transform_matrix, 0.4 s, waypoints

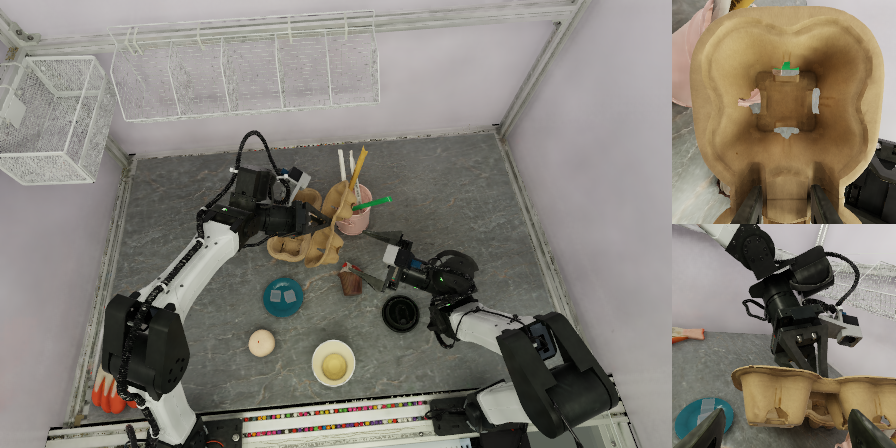R 317 -79 210, 43 90 10, 87 -44 23, 78. L 407 -6 173, 7 -87 -49, -28 -49 82, 31. Camera 54 -17 895, 43 -2 -90, -9 -100 -2
right matrix: -0.248 0.869 0.428 0.317 0.013 -0.439 0.898 -0.079 0.969 0.228 0.098 0.210; gripper: 0.078
left matrix: 0.957 -0.281 0.065 0.407 -0.085 -0.491 -0.867 -0.006 0.276 0.825 -0.494 0.173; gripper: 0.031

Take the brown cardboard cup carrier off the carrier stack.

right matrix: -0.249 0.869 0.428 0.317 0.012 -0.439 0.898 -0.079 0.969 0.229 0.098 0.210
left matrix: 0.944 -0.331 0.006 0.397 -0.088 -0.270 -0.959 -0.027 0.319 0.904 -0.284 0.225; gripper: 0.027
